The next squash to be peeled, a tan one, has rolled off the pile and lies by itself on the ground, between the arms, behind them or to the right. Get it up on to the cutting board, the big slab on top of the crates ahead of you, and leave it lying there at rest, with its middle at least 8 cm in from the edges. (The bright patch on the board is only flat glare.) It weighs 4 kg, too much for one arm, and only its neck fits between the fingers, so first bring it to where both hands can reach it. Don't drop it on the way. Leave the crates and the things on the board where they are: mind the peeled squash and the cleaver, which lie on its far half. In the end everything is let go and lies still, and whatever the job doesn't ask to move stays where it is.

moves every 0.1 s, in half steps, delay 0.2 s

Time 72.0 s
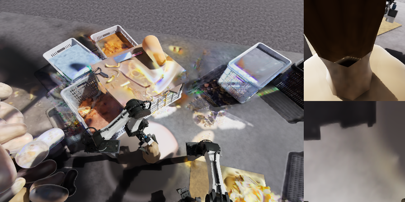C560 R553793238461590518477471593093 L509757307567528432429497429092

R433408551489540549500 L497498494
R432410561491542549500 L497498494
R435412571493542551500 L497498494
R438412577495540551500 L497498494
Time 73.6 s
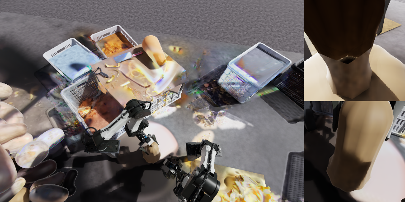C560 R527755288438548562563485576093 L509757306567528431429498430092

R459456514501510530500 L498498496
R461462512501508528500 L498498498
R461464516501510526500
R461464514502510524500
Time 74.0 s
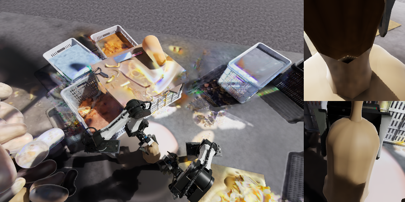C560 R523751293439541568571490570093 L509757306567528431429498430092

R465466508502506522500
R467468508504506520500
R467468508502506520500
R467468508502506520500
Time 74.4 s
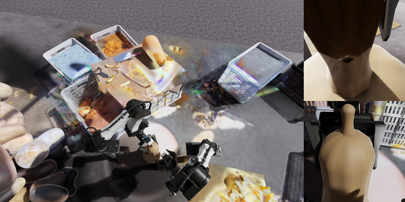C560 R521750297441538571575493566093 L509757306567528431429498430092

R466470506502506520500
R470470499502504518500
R474472497502502518500
R475474495502500516500
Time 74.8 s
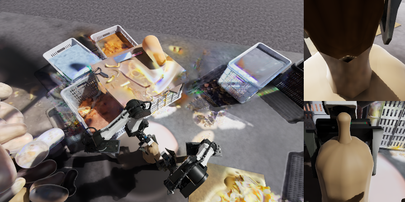C560 R519749299442536573577494564093 L509757306567528431429498430092

R475474495502500516500
R477474494502502516500
R479474496501502514500
R481478496501502512500
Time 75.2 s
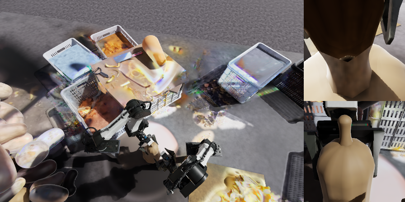C560 R518749299441535573577495564093 L509757306567528431428498430092

R485484495499502510500
R490492497
R496498498
hold
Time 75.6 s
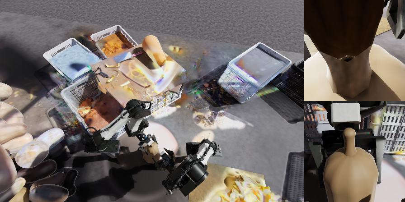C560 R516746298440531574577499563093 L509757306567528431428499430092

hold
hold
R485506510
R472510521 L500498500498500498490
R465514534 L500498500496500496490
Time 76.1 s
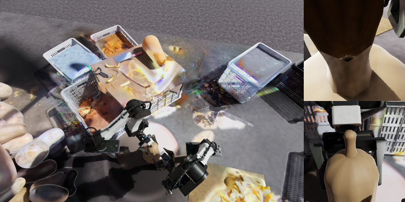C560 R515746298440531574578499563093 L509757306567528431428499430092

R470518535502496496500 L500498500493500495490
R480520522503492494500 L500498500493500495490
R484526516503490492500 L498498498494500497490
R487528511501490492500 L498498496494500497490
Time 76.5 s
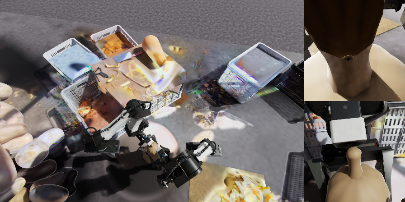C560 R510745304442529576580503560093 L509757306567528431428498430092

R489530513499492490500 L498498498494500497490
R493532511499492490500 L498498498494500497490
R497532506497492490500
R499534506497492488500
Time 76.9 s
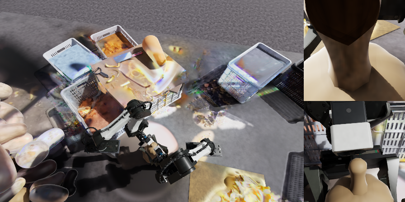C560 R506746306441527576580502560093 L509757306567525430428498430092

R501536508497492488500
R499538508497492490500
R502538504497490490500
R502532498497490490500
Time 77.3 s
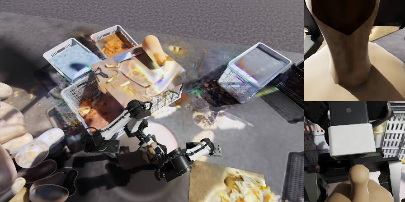C560 R505747308442527577580501560093 L509757306568524430428498430092

R501526494495490492500
R501526494495492492500
R504526496495492492500
R506526495495492492500
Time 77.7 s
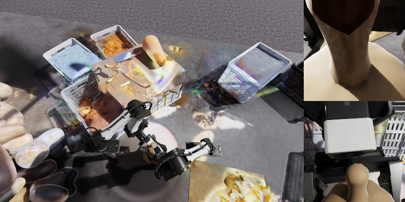C560 R505748309441527576579500561093 L509757306568524430429498430092

R506522495495494492500
R504514498497496494500
R504508500
R504504500
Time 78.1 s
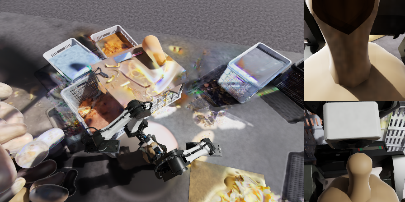C560 R505750309440529575578499563093 L509757306568524430429498430092

R504504500
R502502500
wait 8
R502502502500500498460
R502502502500500500460
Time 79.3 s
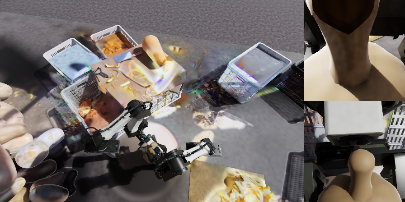C560 R505751308440531574577499563093 L509757306568524430429498430092

R498502498498498500460
R498502498498498500460
R498502498498498500460
R498502496
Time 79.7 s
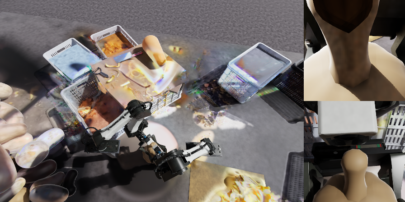C560 R506751309441530574578499563083 L509757306567524430428498430092

R496502496
R496502496
R498502498
hold
R498500496
R496500496
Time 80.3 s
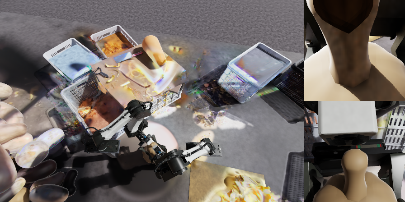C560 R506751309440530574578499563083 L509757306567524430428498430092

R496500496
hold
R494486499501502508490 L504486500499504492490
R490472501501506514490 L506472499498506484490
R488458503502510522490 L508458499498510478490
R484446504503512528490 L508446497497514472490
R485434506504516536490 L508434497496518466490
R483422506504520542490 L510420495496522458490
R481408508505524548490 L510408495499522454490
R481396510506528556490 L507396493501522450490
R483384512506530560490 L509384493505524447490
R483372512505532564490 L509372491506524443490
R491360513508532557490 L517360492506526441490
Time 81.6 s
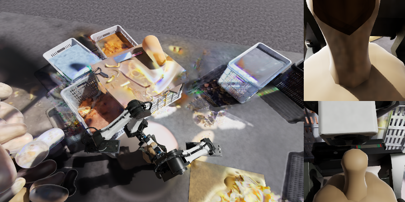C560 R505751309440530574577499563083 L508756306568524430429497430092

R499348514512532553490 L528350497509528437490
R502354518513534551490 L534356500511528432490
R508352515515532545490 L540354502511528432490
R507352513514528541490 L540354500511528434490
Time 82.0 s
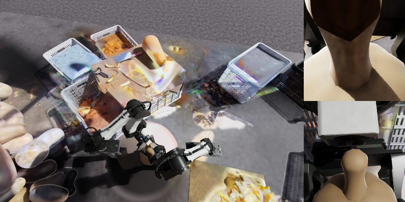C560 R503749307438531572576505564083 L506754304567525430430492429092

R505360512515528543490 L534360498510528439490
R503356510515526545490 L532356497510524443490
R501356506513522543490 L530356495511520447490
R502350504512518541490 L532350497511518451490
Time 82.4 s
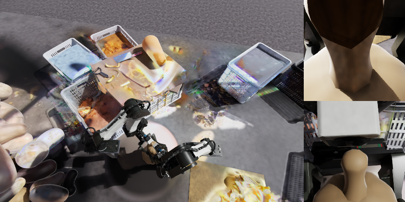C560 R506743308439533572576502564083 L509748305568524431430494429092

R501360508514520541490 L532360499511518449490
R503362508516520539490 L534362502513516448490
R503368508516518535490 L535366504513514448490
R505362508515514533490 L537360506513510450490
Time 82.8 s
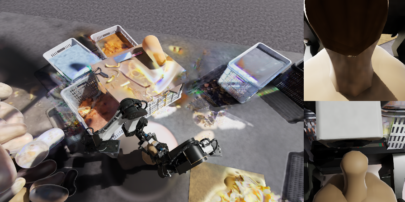C560 R507736307437535569575504566083 L510742304568526432431492428092

R505362510515514533490 L537360508511510453490
R503366510517514532490 L535366508511508453490
R501376510517514530490 L533376509511508455490
R503384512519512528490 L531382511510508457490
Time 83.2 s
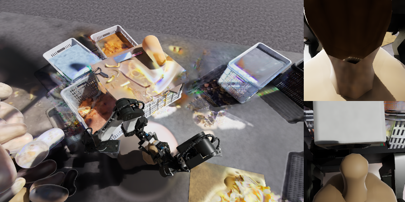C560 R508730307435537566573504569082 L511736303570528434433492426092

R503390512519514526490 L529390511510506459490
R503396514521514526490 L528396513510506459490
R503402514520512522490 L524402514508506463490
R505408514522510522490 L524408514507504467490
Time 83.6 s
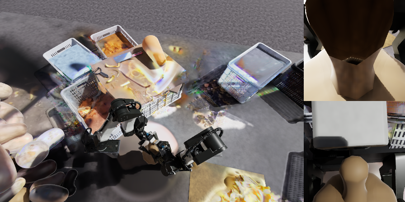C560 R509727306434539564571505571082 L512732303571529436435492425092

R508410515522510518490 L522412516507502469490
R508414515524508516490 L520416516505500471490
R508416515524508516490 L518418516505500471490
R508420517524510516490 L516422516503500474490
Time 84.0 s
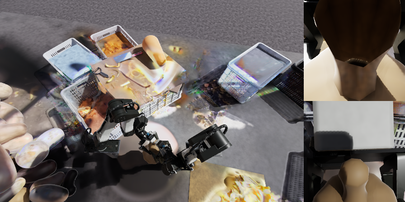C560 R509725306433541562569504572082 L512731303571531437436491424092

R510422517526510515490 L516424516503500474490
R510424519526510513490 L514428519501500476490
R512426519528510513490 L514430519501500476490
R512426519527510511490 L512430519501500476490
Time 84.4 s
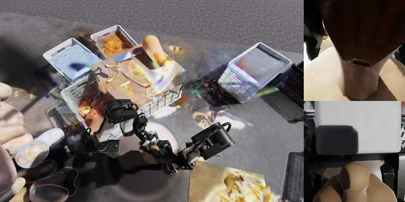C560 R509725306432542560567504574082 L513730303572532438437490423092

R512428519528510513490 L512432517501500476490
R512428519528510513490 L512434517501500476490
R510430519528510513490 L510434517499500476490
R510430519528512513490 L510434517499500476490
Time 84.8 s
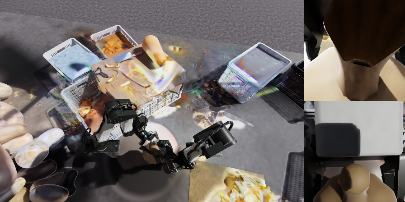C560 R510724306432543559567504575082 L513729303572532439438490422091

R510430519528512515490 L510434517499500476490
R510430519528512515490 L510434517499502476490
R510430519528512515490 L510434517499502476490
R510430519528512515490 L510434517499502476490
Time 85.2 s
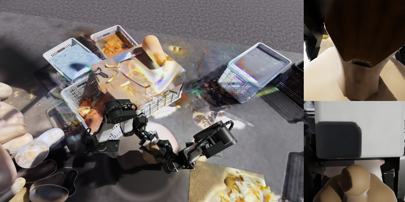C560 R510724306431543559566504575082 L513730303572533439438490422091

R510430519528512515490 L510434517499502476490
R510430519528512515490 L510434517499502476490
R510430519528512515490 L510434517499502476490
R510430519528512515490 L510434517499502476490
R510430519528512515490 L510434517499502476490
R500500500500500500490 L500500500500500500490
hold
R490492499 L508488501
R484472502511504505490 L519464504499502490490
R476456504517506508490 L529444509496502484490
R468448505521508510490 L535434508496502480490
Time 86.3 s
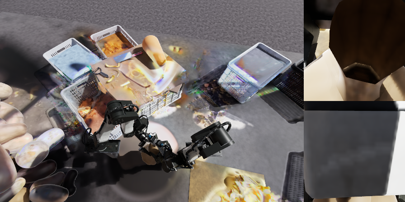C560 R509728304431550553564507576082 L512734302570539440440487421092

R462442506523508512490 L543424510496502478490
R465438508524510514490 L554412512496502476490
R467434511524510518490 L562400514495500472490
R469430513524512520490 L572390517495500468490
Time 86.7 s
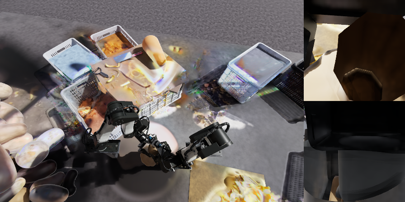C560 R508731303433555550563507577081 L511737300567543440440484422092

R469430515524512520490 L580384516494500466490
R471432515524510518490 L588378517494500466490
R471432515524510518490 L596372518494498466490
R471434515524510516490 L604368517494498464490
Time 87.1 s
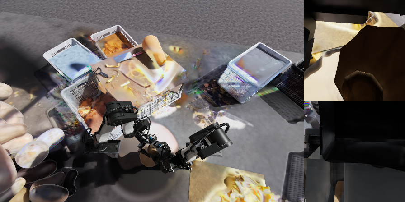C560 R508731302433554550563507577081 L511737300566545439440482422091

R469436515524510516490 L602368517492496463490
R469438515522508514490 L602370517492496463490
R467438515522508514490 L601370520492496461490
R467438515522508514490 L601370520492496461490
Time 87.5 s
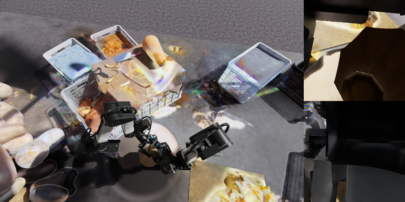C560 R508730302432553551564507577081 L511737299564547439440482422091

R467438515522508514490 L601370520492496461490
R467438515522508514490 L601370520492496461490
R467438515522508514490 L601370520492496461490
R467438515522508514490 L601370520492496461490
R467438515522508514490 L601370520492496461490
R467438515522508514490 L601370520492496461490
R467438515522508514490 L601370520492496461490
R467438515522508514490 L601370520492496461490
R467438515522508514490 L601370520492496461490
R467438515522508514490 L601370520492496461490
R467438515522508514490 L601370520492496461490
R467438515522508514490 L601370520492496461490
R467438515522508514490 L601370520492496461490
